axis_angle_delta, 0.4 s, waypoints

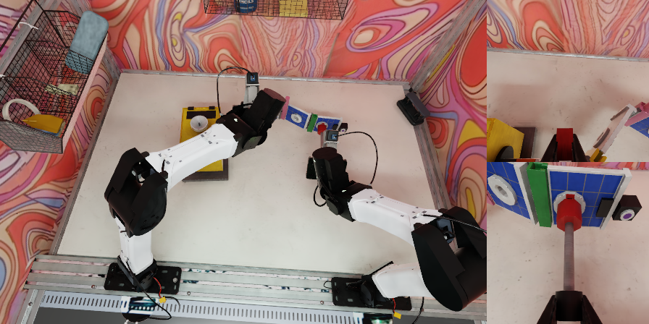R 364 -181 94, 85 -6 -53, -4 -100 4, 19. L 456 40 197, 86 9 -50, 10 -99 0, 11. Camera -87 24 853, 48 3 -88, 6 -100 0

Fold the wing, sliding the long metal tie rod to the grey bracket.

right position: -1.0 3.1 0.0; rotation: 0.23 0.05 0.97 9.6; gripper: 0.0
left position: 0.0 0.0 0.0; gripper: 0.0
